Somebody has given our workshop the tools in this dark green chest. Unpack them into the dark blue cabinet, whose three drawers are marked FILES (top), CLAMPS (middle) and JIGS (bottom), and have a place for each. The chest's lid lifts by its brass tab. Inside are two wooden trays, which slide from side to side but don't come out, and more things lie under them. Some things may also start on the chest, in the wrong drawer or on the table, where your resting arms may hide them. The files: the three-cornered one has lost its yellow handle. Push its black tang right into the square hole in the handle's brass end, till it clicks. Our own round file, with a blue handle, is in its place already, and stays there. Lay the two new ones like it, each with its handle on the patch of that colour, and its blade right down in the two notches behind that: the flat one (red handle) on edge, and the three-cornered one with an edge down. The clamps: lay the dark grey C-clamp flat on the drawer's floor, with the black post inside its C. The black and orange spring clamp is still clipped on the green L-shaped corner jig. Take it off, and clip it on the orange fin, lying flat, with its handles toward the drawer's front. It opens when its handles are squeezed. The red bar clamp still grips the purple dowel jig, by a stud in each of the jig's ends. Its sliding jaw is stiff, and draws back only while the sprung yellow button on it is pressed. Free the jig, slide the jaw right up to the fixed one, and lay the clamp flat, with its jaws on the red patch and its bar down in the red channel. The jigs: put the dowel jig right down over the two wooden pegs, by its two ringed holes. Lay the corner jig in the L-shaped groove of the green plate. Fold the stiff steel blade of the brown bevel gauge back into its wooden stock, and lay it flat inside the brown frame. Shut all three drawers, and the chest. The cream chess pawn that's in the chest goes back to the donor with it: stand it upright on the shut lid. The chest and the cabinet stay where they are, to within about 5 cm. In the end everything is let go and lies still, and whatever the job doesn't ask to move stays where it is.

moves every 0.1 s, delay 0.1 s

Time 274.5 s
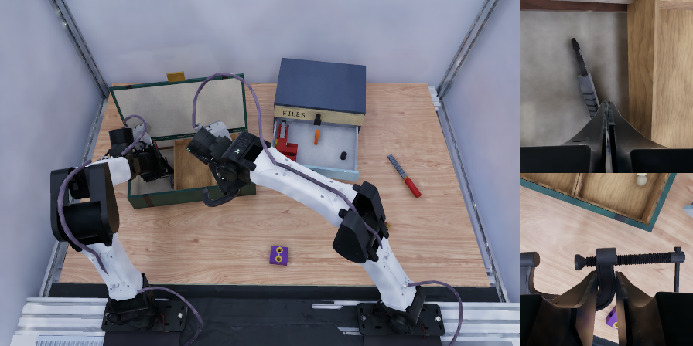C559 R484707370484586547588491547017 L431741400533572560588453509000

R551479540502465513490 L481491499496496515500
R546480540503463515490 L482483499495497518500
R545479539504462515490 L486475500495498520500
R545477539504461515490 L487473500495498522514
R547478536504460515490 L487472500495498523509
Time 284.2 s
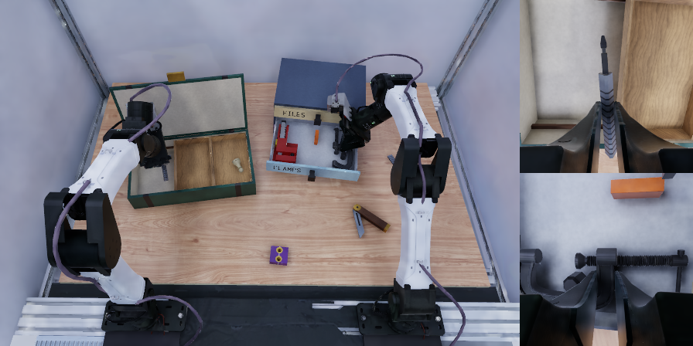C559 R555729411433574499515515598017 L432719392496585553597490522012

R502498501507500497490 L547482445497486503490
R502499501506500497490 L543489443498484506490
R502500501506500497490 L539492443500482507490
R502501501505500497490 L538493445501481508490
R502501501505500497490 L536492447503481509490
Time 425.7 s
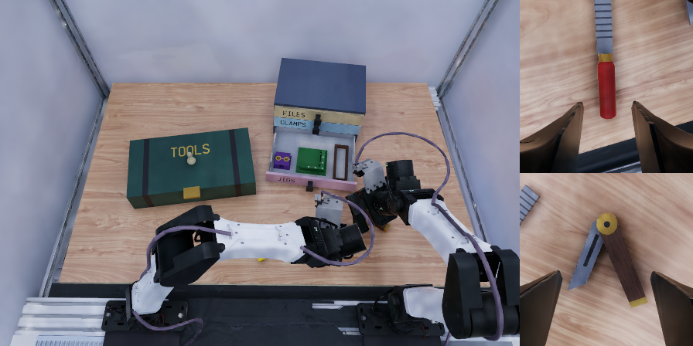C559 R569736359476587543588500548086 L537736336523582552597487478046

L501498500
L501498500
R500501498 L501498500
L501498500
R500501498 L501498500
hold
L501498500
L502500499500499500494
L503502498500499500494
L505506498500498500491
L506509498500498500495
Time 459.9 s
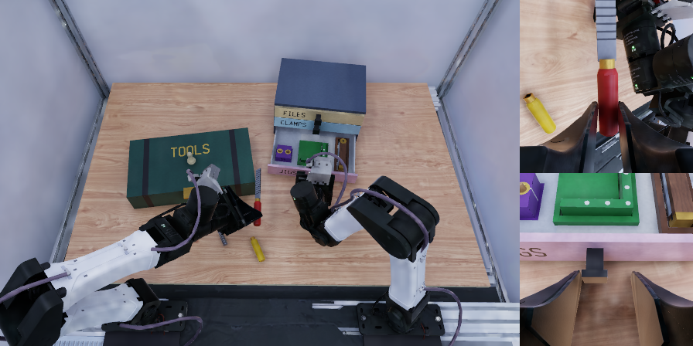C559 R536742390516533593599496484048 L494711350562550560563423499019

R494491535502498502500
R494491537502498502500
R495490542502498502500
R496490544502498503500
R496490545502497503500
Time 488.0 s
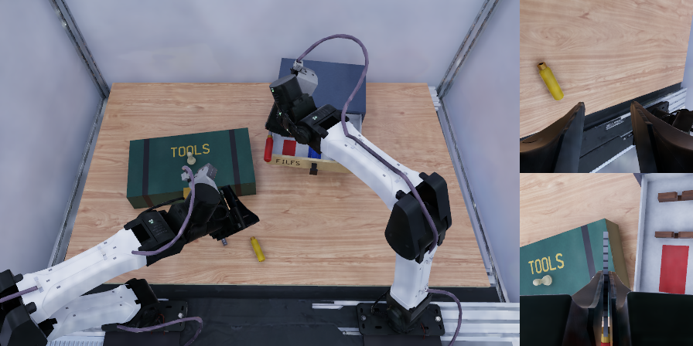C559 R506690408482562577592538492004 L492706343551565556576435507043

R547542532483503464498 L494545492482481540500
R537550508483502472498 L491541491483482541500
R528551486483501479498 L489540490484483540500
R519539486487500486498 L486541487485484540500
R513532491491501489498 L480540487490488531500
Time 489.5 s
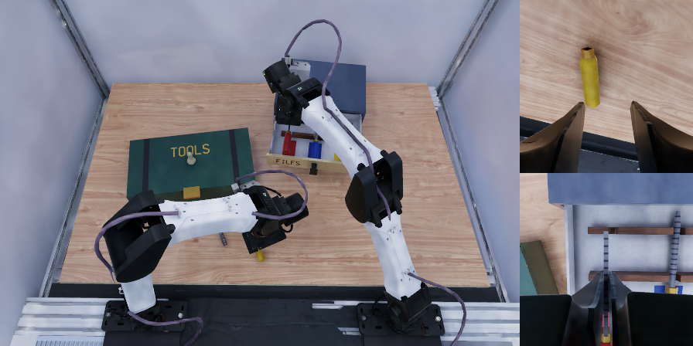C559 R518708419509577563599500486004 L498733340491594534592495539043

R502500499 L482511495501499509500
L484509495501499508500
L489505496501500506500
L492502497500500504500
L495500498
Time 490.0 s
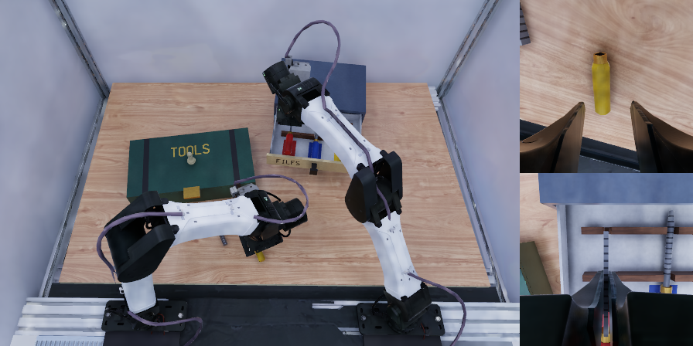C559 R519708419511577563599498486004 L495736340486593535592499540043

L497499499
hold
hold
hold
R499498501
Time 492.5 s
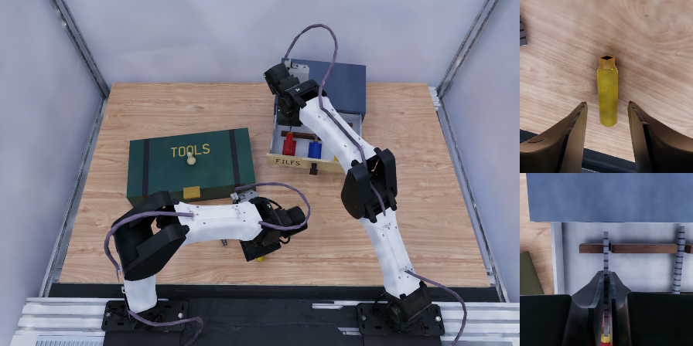C559 R520716423511578562599497486004 L495742338483592535592502540038

R500483507510500503498 L501507498
R499481507509500503498 L501506498
R499481507508500502498 L501505498
R500481506507501502498 L501505498
R500482504506501502498 L501504498
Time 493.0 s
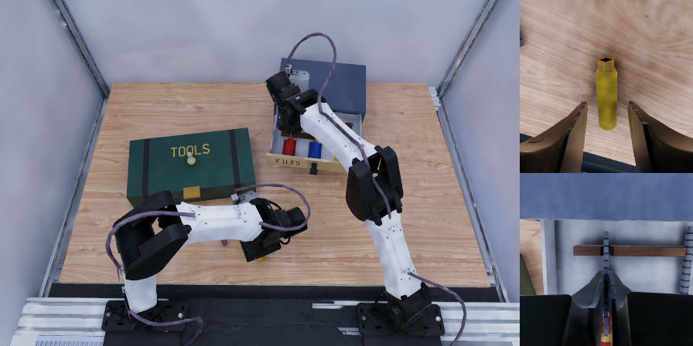C559 R520719424510576564599498487004 L495743338484592535592501540038

R500482503505501502498 L501503498
R500482503504500502498 L501502498
R500484503504500502498
R499490502
R500495502
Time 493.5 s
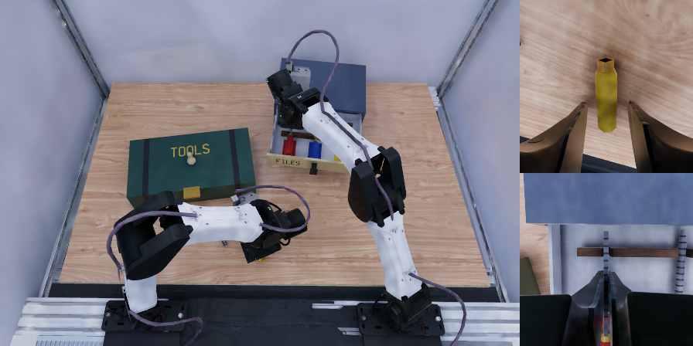C559 R520715424509573567599500487004 L495744338484592535592501540038

hold
R501506499
R501506499
R501506499
R501505499
R501505499
R500505499
R500504500
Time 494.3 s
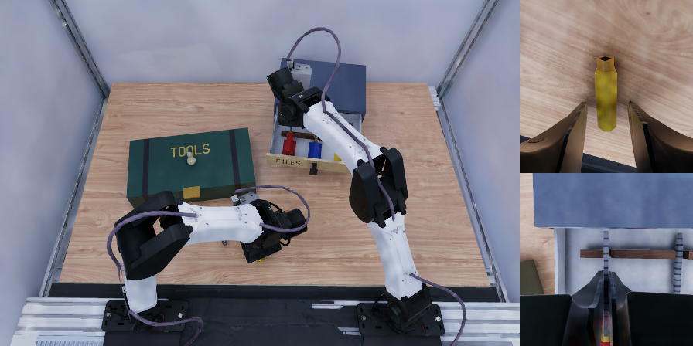C559 R520713425509572569599501487004 L495744338484593534592501540038

R500504500
R500504500
R501503500499501499498
R502503500
R502504500
R502506500
R502508500498501498498
R502511500498501498498
R502513500498501498498
R502515500497501497498
R502517500497501497498
R501518500497501497498
R501517500497501497498
R501514500497501498498
R501513500498501498498
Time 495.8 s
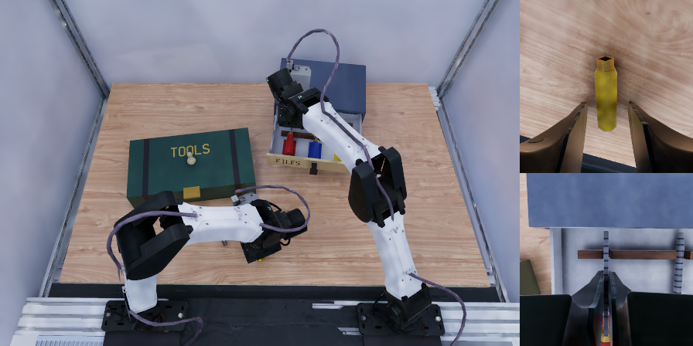C559 R520715425510573568599499486004 L495744338484593534592501540038

R501513500499501498498
R501513500501501498498
R500514500502501498498
R499511500503500498498
R500504501503500499498
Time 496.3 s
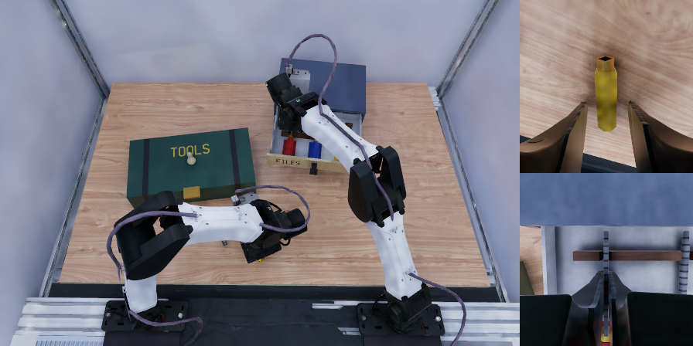C559 R521719425512572568599498485004 L495744338484593534592501540038

hold
R500502498
R500502496
R500502496
R500502496
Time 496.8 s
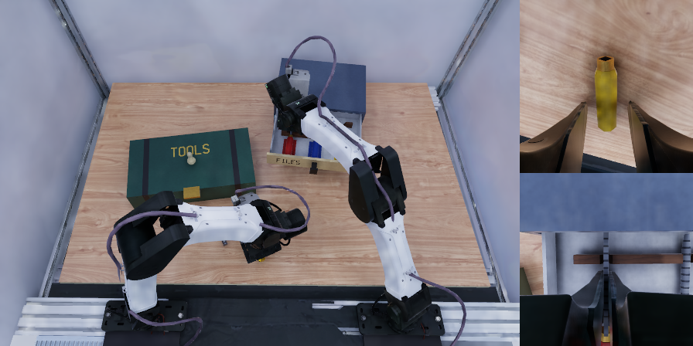C559 R521719426512570570599498485004 L495744338484593534592501540038

R500502496
R500502496
R500502496
R501502496
R501502496
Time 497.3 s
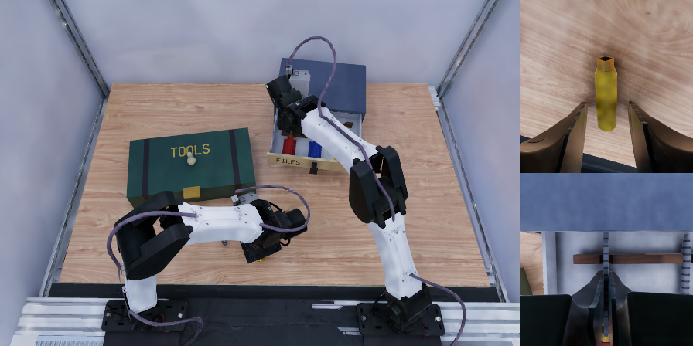C559 R521719426512570571599499485004 L495744338484593534592501540038

R502502497
R501502497
R501502497
R501502497
R501502497
R501502497
R501502497
R501502498
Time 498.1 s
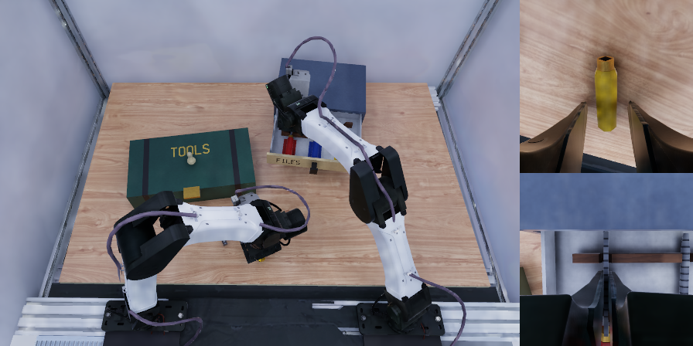C559 R521719426512570570599498485004 L495744338484593534592501540038

R501502498
R500502498
R500501498
hold
R500501499499500500516 L500500500500500500462
R500501499499500500516 L500500500500500500462
R500501499499500500514 L500500500500500500476
R497501502 L500500500500500500484
R497502502 L500500500500500500484
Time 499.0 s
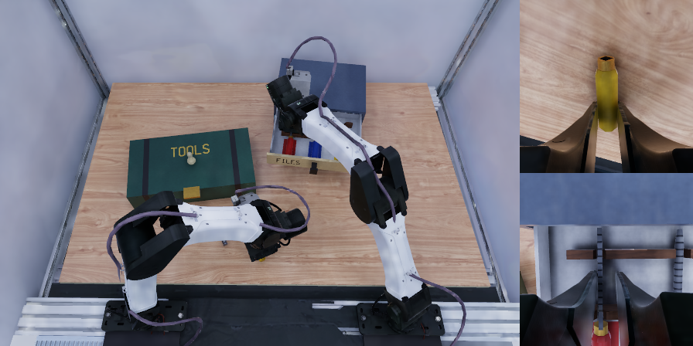C559 R522719425513571569599496485018 L495744338484593534592501540017

R496501502 L500500500500500500484
R497501502
R497497502 L500489500
R497493503 L500478500
R497480503 L486463507499504499490
R497467506503501501500 L474449515498507497490
R497463510505501501500 L458441524496512494490
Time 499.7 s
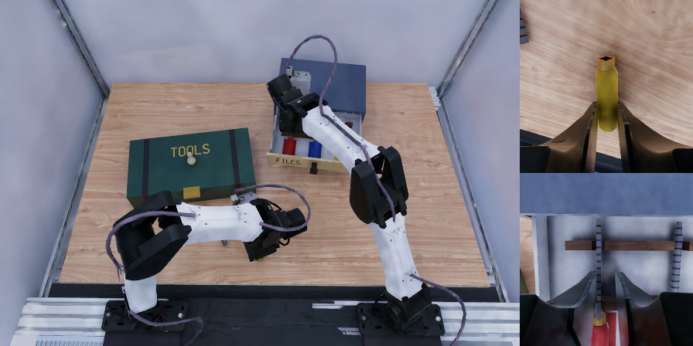C559 R522717423513574566599495486018 L493741338483593533592503539017

R498466510506501501500 L444442530494515493490
R499473509505502501500 L435451528492520496490
R499476508504502500500 L433458522490524498490
R485475494502498501500 L435464520491527498490
R472475477499494501500 L436465521494529497490
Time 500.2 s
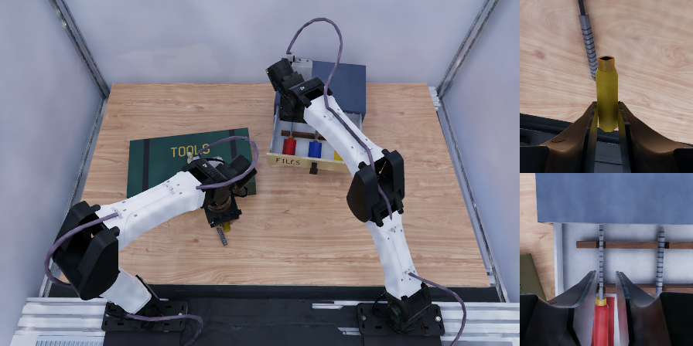C559 R521706423512573567599496486018 L471722351494596529596498529018

R458478459497489501508 L438467526500531496490
R447477449496486502508 L439470530506533496490
R445478446495486504509 L438478533512534497490
R448471446496487505500 L437484537517535498490
R451476449497489506506 L442488539520534498490
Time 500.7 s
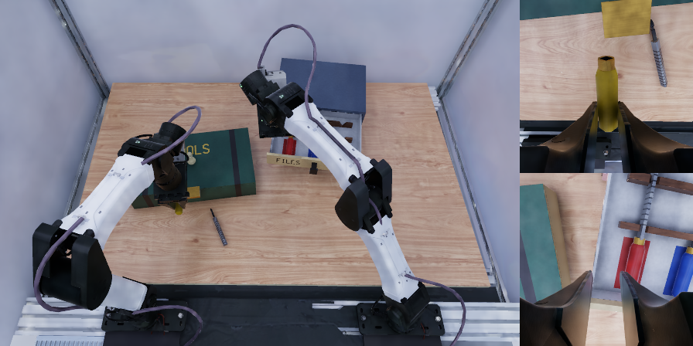C559 R505703404503581558600493505028 L443715360502597525600497504018

R452492449496489504500 L447492539521533499490
R454517450494490502505 L459493535520530499490
R454528452494490502500 L468493533519527499490
R456534456495491503500 L479494528516522499490
R452526463499492507500 L486495524513517498490
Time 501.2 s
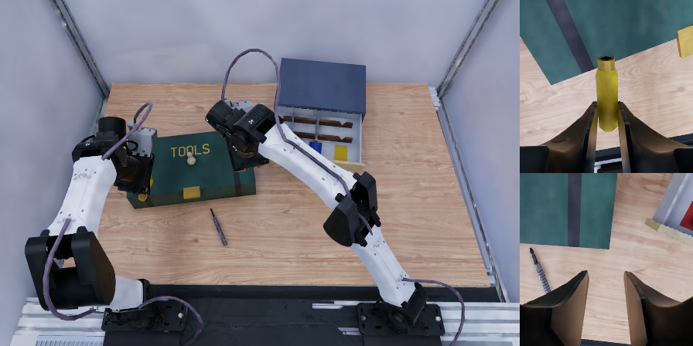C559 R490710380497589545597491524035 L422715369511592538597498477018

R447520468502492510500 L494495519510512498490
R444519469502492512500 L498493515509508498490
R444524469501493511506 L501492513508506498490
R445532468500493509506 L501492512507504498490
R458537482501496508500 L500492511507503498490
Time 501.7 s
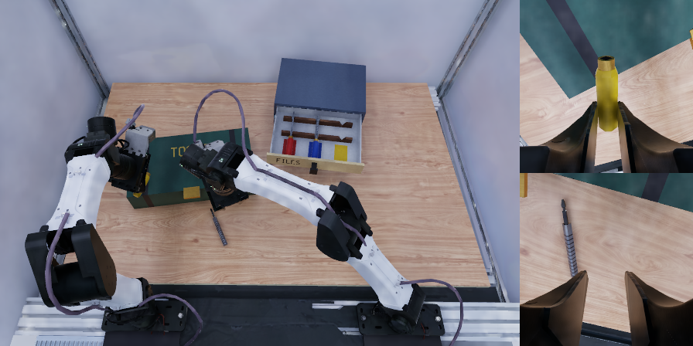C559 R476722361491593536592494539038 L420715372515590540594499467018

R471543495502499506500 L500492511507502498490
R482536506503502506500 L500492510506501498490
R483526515505503508500 L500493507505501498490
R482516517506503509500 L501495505503500499490
R483513516506503509500 L500495503
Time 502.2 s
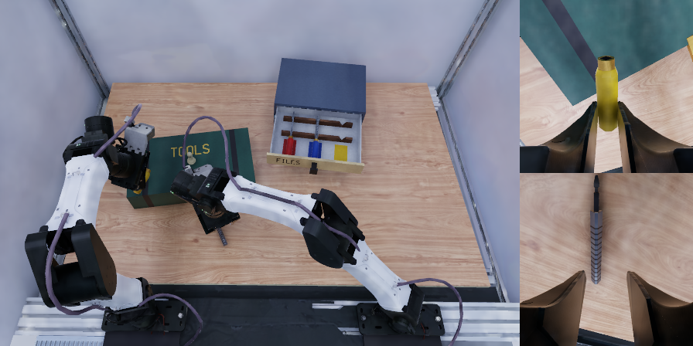C559 R471735353490594531590494544040 L420715374518588544594499465018

R484507516505503508500 L500496501
R486504515505503507500 L500496501
R487501515505503507500 L500497500
R487501515505503507500 L500497500
R488501515505503506500 L500497501
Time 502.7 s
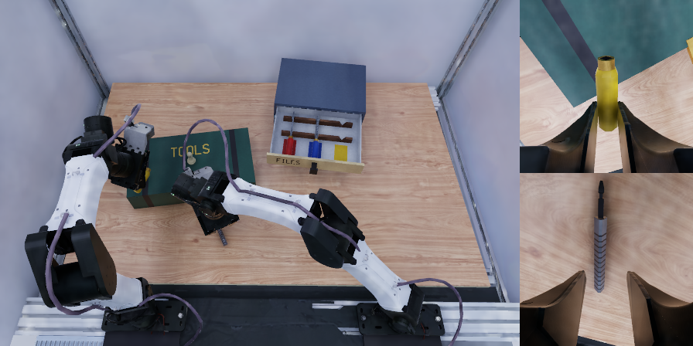C559 R470737354489594532590496544040 L420714374518588544594499465018

R488502515505503506500 L500497501
R490502513505503505500 L500498501
R492502511504503504500
R495502508503502502500
R498502505
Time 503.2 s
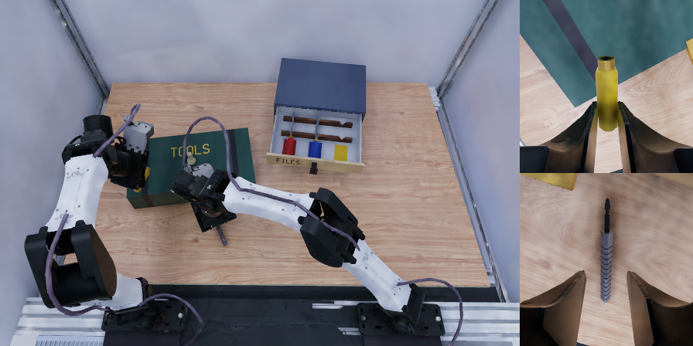C559 R467738356485593534591500542040 L420714374518587545594499465018

R500501503
R501499502
R501498501
R500498500
R500498500
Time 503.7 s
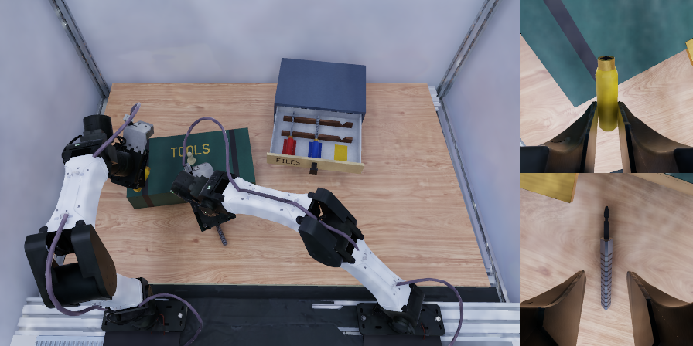C559 R467738357485592536591499541040 L420714375518587545594499465018

R500498500
R500498500
R500498499
R500498499
R500498500
R500498499
R500500499
R500502499
R500506498
R500509498
R500513498500500501494
R500515498500500500494
R499513498500500500495
R497510500
R497512500
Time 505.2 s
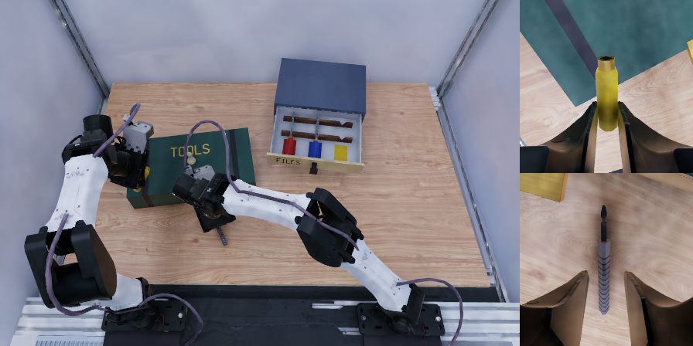C559 R467741357486592536591498541035 L419714374518587545594499465018

R498514499500500501495
R500515498500500500495
R501514498500500500495
R500511498
R499509498
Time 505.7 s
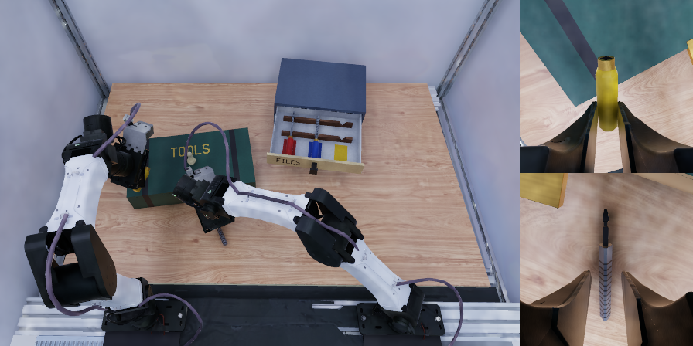C559 R467743357485592536591499541029 L419714374518588545594499465018

R499508498
R499507498
R500507498
R500506498
R500504498
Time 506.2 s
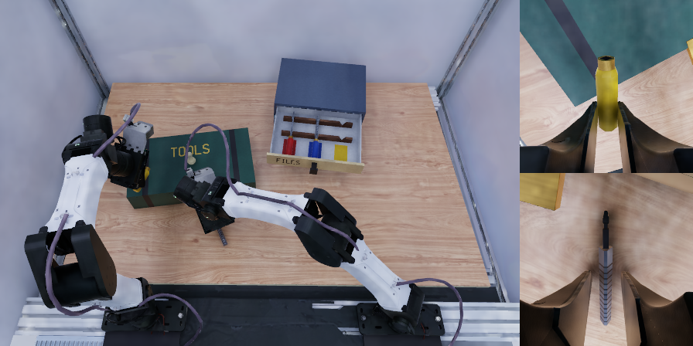C559 R467744357485592536591499541029 L419714374518588545594499465018

R499502499
R499502499
hold
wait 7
R501502500500500499472
R501501500500500500472
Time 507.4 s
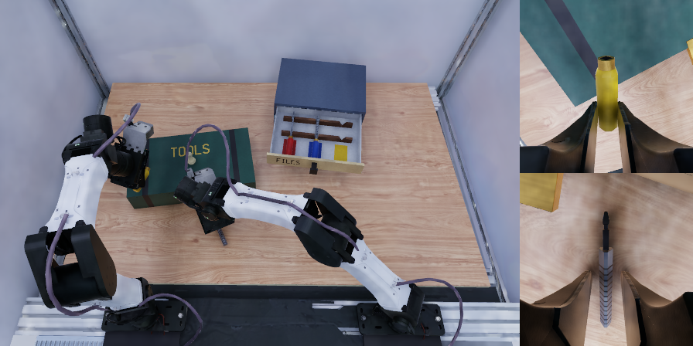C559 R467745357484592537591499541023 L419714374518588545594499465018

R501502499499500499483
R501502498499500500490
R501502498499500500490
R500502498499500500490
R501494498
R501486498
R501472498 L510498499504506501490
R501459498 L519497498509512502490
R517446495492498505490 L536495497516523504490
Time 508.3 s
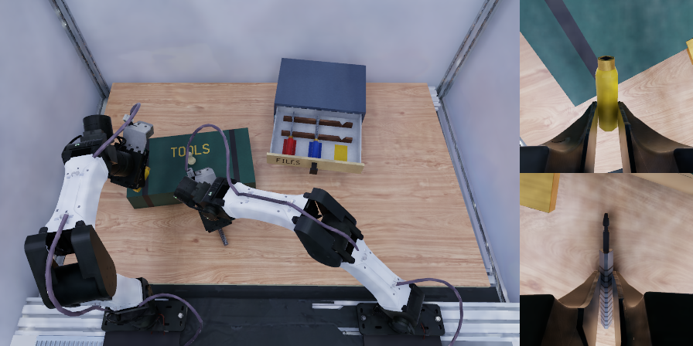C559 R467744357485592537592498540011 L420713374518587546593500464018

R533439492486496511490 L549498496521531505490
R555438484478494517490 L557499498523537506490
R564427486474493524490 L559498501525539506490
R559422486476492532490 L558497504527539506490
R552426483478489537490 L558497504528539506490
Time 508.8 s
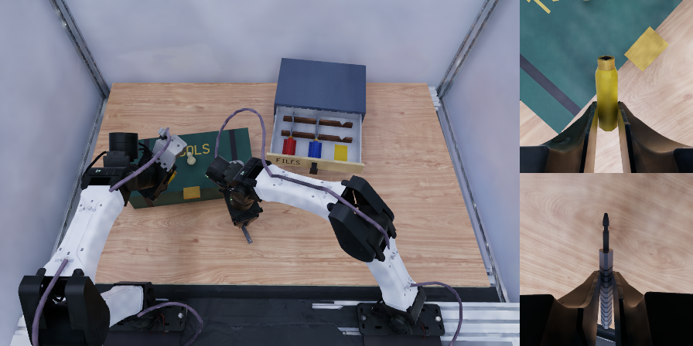C559 R487732355479596517592513537012 L438710371531576557573519435018

R550435476482487541490 L559495504529539505490
R549439474485486544490 L560494504530538505490
R545441475490487546490 L560493503532538504490
R540439479494488547490 L560493503533537504490
R528443481498488543490 L560491502535536503490
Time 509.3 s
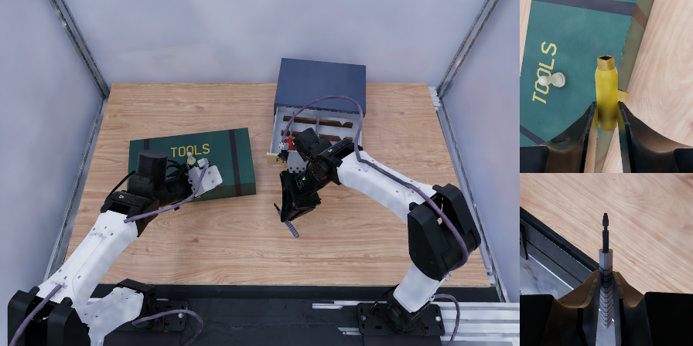C559 R514718350444583496579555529012 L460709368554561558535547419018

R521448481500488538490 L561488502537535501490
R512456481501488531490 L562487501538535500490
R509462480500489525490 L562487501539534498490
R503467482500491519490 L562487500540534498490
R499470484500493515490 L562486498541534497490
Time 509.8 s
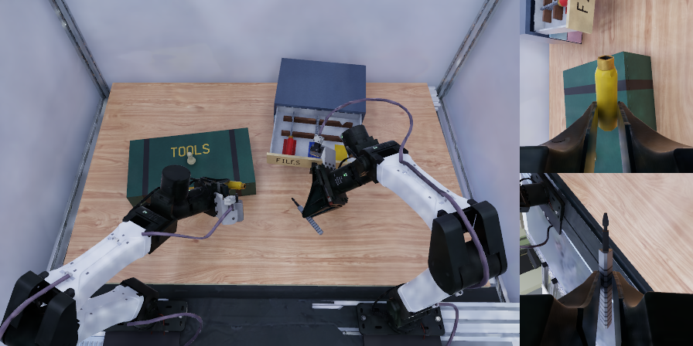C559 R524709349422562492558576530012 L481708367576542550501576434018

R496473485501494513490 L558483496540533496490
R496474487501495511490 L555481495538532495490
R496475488501496510490 L545482493533527495490
R497475489501496510490 L538483491529523496490
R497476491501497509490 L530482492524518496490
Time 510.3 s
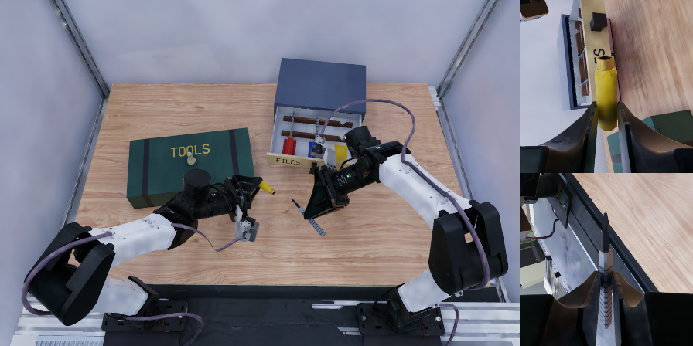C559 R524707347420559490553579532012 L499708367591527533484593467018

R497482494500498508490 L524481493520515495490
R497489497499498505490 L517484496514511496490
R497494500499499503490 L511488496510508496490
R498497502 L508491496507505497490
R498498504 L507494497505504498490
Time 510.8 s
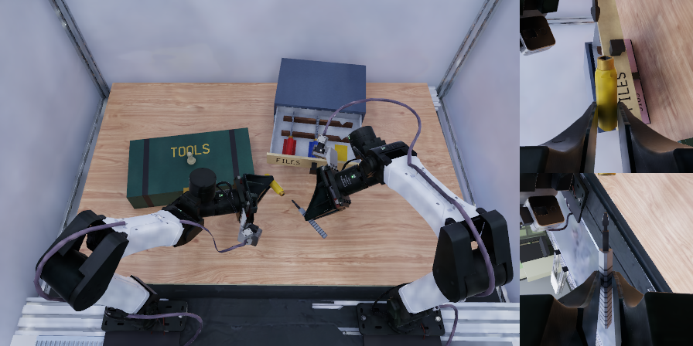C559 R524703344416553487546582533012 L505705366595521525483597485018

R499499504 L506496497504503498490
R499501503 L506497497503503498490
R500503502 L505498497502503498490
R500503502 L503499498
R500503501
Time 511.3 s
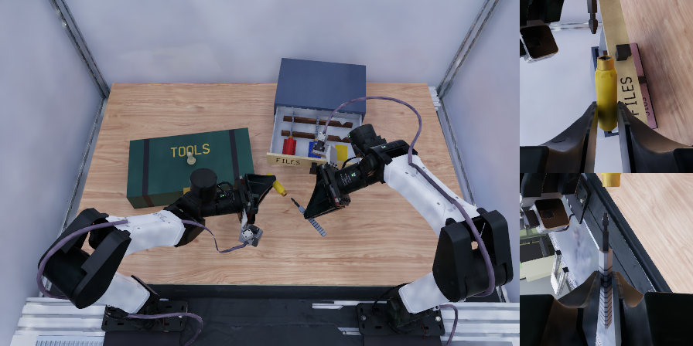C559 R524702345416552488546582534012 L506704366596518523484598488018

R500502501
hold
L499502500
L499502500
L499502500
L499502500
L499502500
L499502500
L499502500
L500502499
L502502498
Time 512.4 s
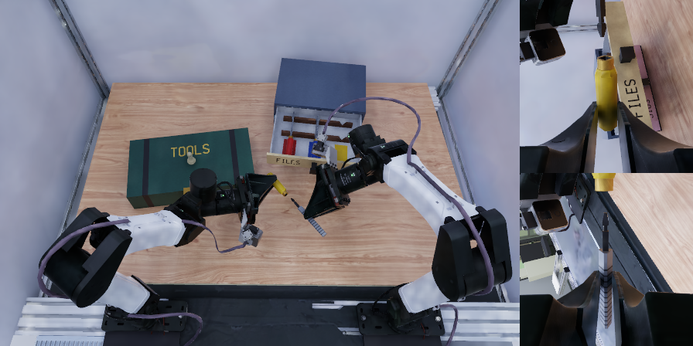C559 R524702345416552487546582533012 L507703365596517522485598490018

L504501497500499501490
L506501496
L505501498
L503500501
L500500503501497501490
L499500504501497501490
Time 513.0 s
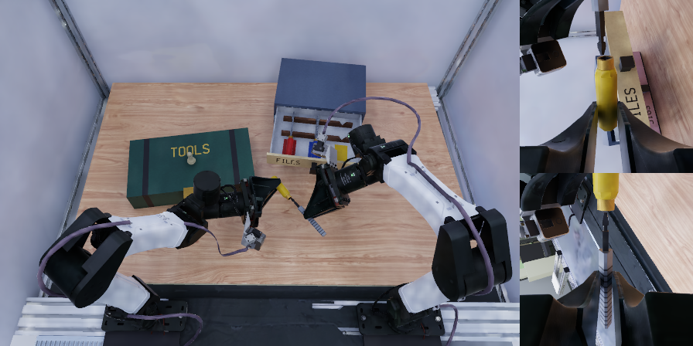C559 R523702345416552487546582533012 L509703363596517520484598490018

L499500504
L499500504
L499500503
L499499503
L500499502
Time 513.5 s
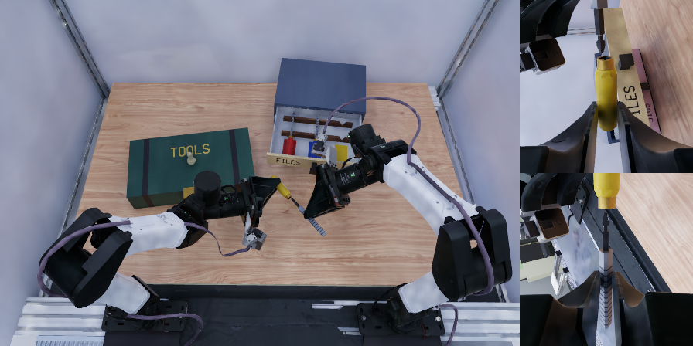C559 R524702345416553488546582533012 L509703364596518522484598490018

hold
L500498501
L500498500
L500498500
L500498500
L500497500
L500498500
L500498500
L501496500
L502494500501501498490
L502494499
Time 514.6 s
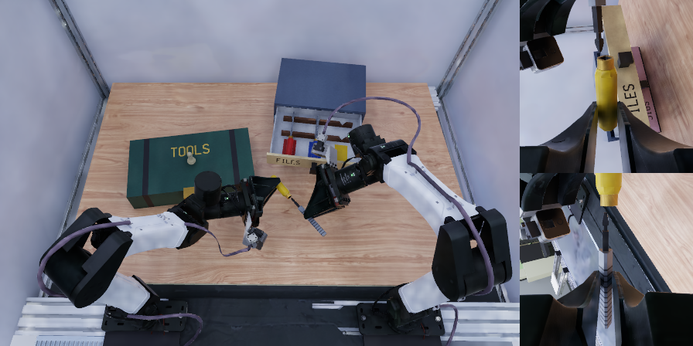C559 R524702345416553488546582533012 L509703364596518523484598490018

L502496498
L503496496
L505496494501502499490
L506496493
L506496493501502499490
L504496495
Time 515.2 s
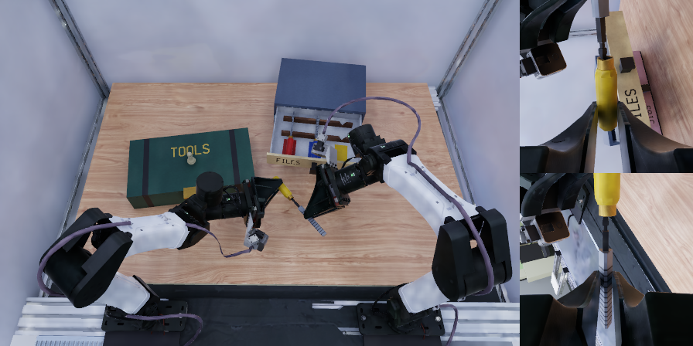C559 R524702345416553488547582533012 L510703362596518521484598491018

L503497497
L502497498
L501497498
L501497499
L500497499
